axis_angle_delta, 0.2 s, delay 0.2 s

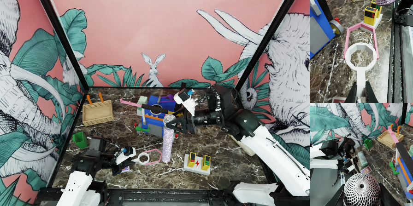R 202 -6 385, 12 91 -39, 89 -27 -36, 47. L 134 158 144, 21 -79 -58, -96 -26 1, 12. Camera -122 55 888, 63 0 -77, 0 -100 1

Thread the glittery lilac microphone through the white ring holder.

right position: -2.1 6.4 2.6; rotation: 0.17 -0.62 0.76 23.6; gripper: 0.3
left gripper: 0.0
